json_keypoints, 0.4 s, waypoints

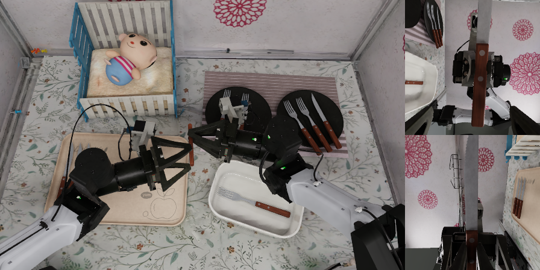R 315 -1 251, 20 98 -1, -1 0 -100, 13. L 261 19 243, 30 -95 -5, 5 -3 100, 92. Camera 5 0 858, 45 -3 -89, -1 -100 3
{"right": {"points": [290.4, -118.4, 251.4, 314.9, -0.9, 267.0, 314.7, -1.0, 234.5]}, "left": {"points": [224.2, 133.4, 248.8, 263.4, 17.4, 299.1, 258.2, 21.0, 187.6]}}

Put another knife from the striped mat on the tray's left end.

{"right": {"points": [291.6, -118.8, 251.7, 315.7, -1.2, 260.0, 315.5, -1.4, 240.0]}, "left": {"points": [226.1, 128.4, 250.4, 264.7, 14.4, 305.5, 263.0, 14.7, 193.7]}}
